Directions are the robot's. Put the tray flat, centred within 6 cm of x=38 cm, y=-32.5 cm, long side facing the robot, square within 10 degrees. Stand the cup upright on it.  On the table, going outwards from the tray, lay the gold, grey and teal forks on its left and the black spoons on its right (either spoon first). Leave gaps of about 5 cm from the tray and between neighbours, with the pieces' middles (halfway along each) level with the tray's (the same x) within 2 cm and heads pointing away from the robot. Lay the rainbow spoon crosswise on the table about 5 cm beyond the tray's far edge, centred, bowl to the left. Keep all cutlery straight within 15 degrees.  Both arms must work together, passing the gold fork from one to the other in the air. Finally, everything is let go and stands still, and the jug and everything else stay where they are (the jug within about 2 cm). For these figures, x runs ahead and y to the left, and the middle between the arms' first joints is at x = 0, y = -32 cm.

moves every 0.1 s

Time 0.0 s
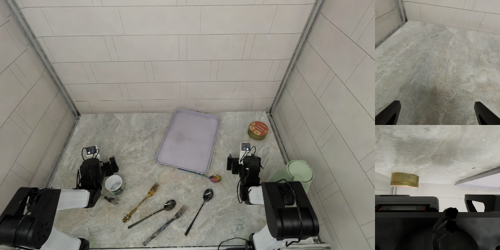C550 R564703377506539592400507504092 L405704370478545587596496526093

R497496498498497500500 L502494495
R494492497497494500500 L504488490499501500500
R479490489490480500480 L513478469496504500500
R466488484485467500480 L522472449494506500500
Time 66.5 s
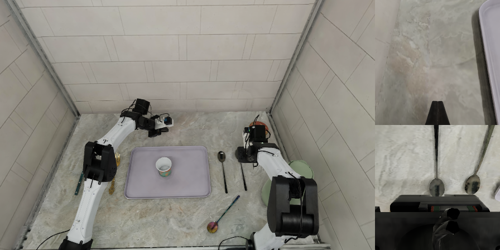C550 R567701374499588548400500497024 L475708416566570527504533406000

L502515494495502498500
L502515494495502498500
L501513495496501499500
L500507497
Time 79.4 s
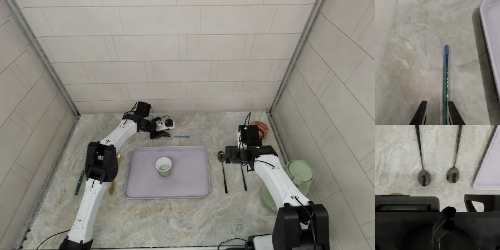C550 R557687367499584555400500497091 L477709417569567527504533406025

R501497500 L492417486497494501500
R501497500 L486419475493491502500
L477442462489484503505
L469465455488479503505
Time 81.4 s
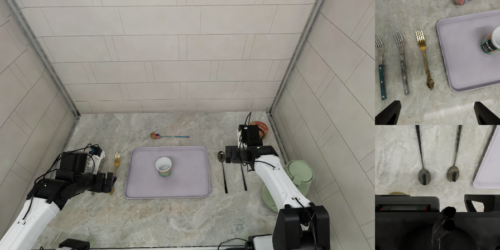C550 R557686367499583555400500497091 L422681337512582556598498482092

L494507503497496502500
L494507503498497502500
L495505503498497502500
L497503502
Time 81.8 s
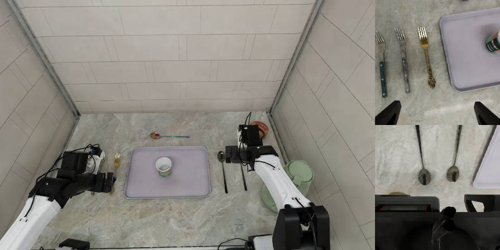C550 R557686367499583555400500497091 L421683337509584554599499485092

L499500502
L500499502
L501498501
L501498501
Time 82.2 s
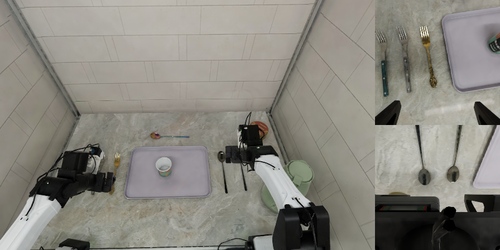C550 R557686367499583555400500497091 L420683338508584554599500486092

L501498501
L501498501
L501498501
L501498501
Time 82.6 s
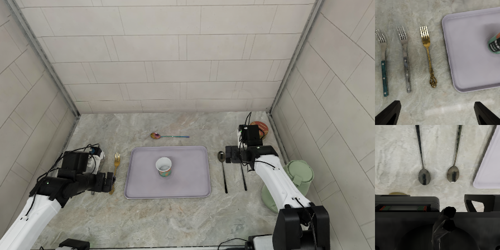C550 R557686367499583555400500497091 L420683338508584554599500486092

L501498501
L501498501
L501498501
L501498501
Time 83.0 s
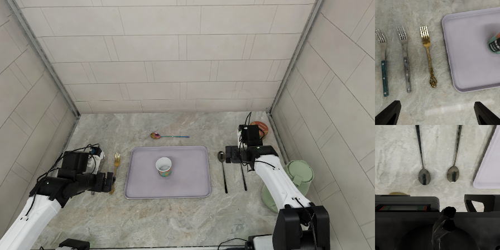C550 R557686367499583555400500497091 L420683338508584554599500486092

L501498501
L501498501
L500498501
hold
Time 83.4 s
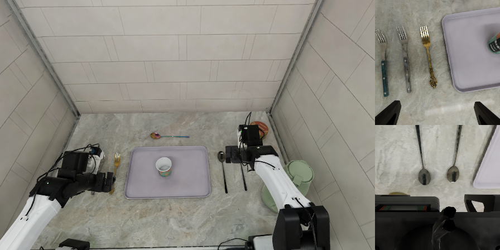C550 R557686367499583555400500497091 L420683338508584554599500486092

done
